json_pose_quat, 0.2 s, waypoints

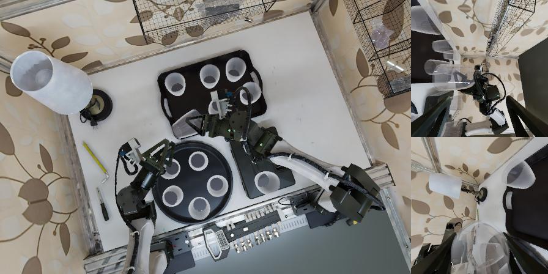R 403 54 201, 55 77 -33, 9 -44 -89, 75. L 345 157 242, 64 -77 4, -1 5 100, 94. Camera 254 64 974, 11 -3 -99, -29 -96 0
{"right": {"position": [0.403, 0.054, 0.201], "rotation": [0.515, -0.806, 0.116, -0.269], "gripper": 0.075}, "left": {"position": [0.345, 0.157, 0.242], "rotation": [0.682, 0.648, 0.244, 0.236], "gripper": 0.094}}

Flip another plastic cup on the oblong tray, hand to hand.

{"right": {"position": [0.390, 0.054, 0.239], "rotation": [0.629, -0.710, 0.209, -0.239], "gripper": 0.035}, "left": {"position": [0.348, 0.156, 0.240], "rotation": [0.679, 0.649, 0.248, 0.238], "gripper": 0.095}}
